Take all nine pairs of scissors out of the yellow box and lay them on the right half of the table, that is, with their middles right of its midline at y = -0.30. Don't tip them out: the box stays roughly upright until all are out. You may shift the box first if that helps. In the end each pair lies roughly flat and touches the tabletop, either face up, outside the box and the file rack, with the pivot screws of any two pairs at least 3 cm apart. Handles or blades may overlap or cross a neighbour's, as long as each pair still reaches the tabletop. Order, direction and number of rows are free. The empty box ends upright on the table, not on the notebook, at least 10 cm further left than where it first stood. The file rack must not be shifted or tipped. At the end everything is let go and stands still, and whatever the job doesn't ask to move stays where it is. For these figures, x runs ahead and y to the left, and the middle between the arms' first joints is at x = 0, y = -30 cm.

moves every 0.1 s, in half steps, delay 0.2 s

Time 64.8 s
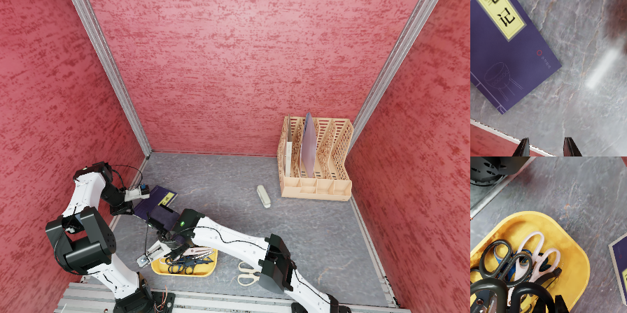C546 R441683311454589502437465569007 L393686348516599506545498411029

R510500498
R508500500
R504498500
R502496500
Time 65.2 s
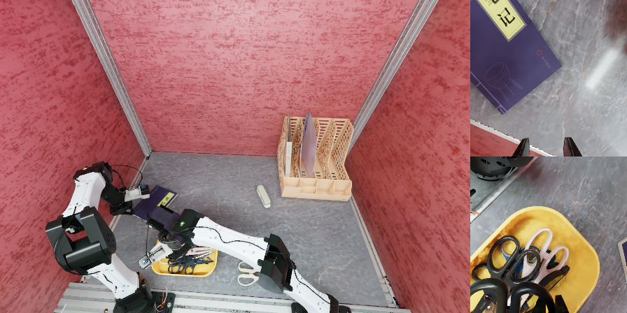C546 R443684310456590502436468570007 L393686348516599506545498411029

hold
R500496500
R498496500
R498496500
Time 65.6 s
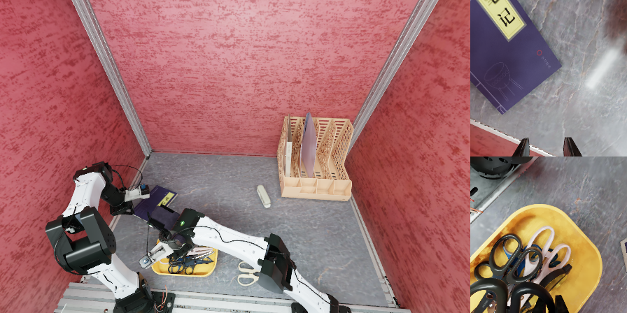C546 R443684310457590501436468570007 L393686348516599506545498411029

R498496500
R498496500
R500496500
R500496500
R500496500
R498496500
hold
R500496500
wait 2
R498496500
R498494500
R498494500
R524486507498506498494
R551478514498514494494
R591468524494524490494
R616452533493534488494
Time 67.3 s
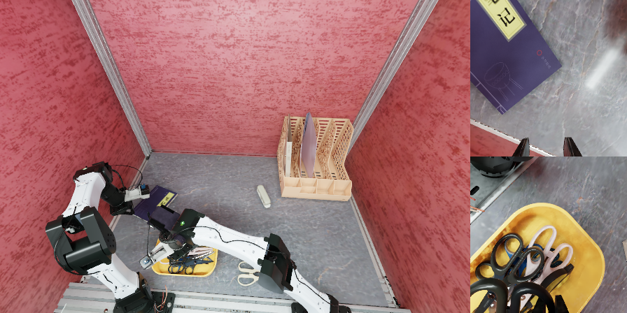C546 R446686310459591501436471571007 L393686348516599506545498411029

R632458538493540488494
R634478538493542484494
R636516534493540480494
R630542534493538480494
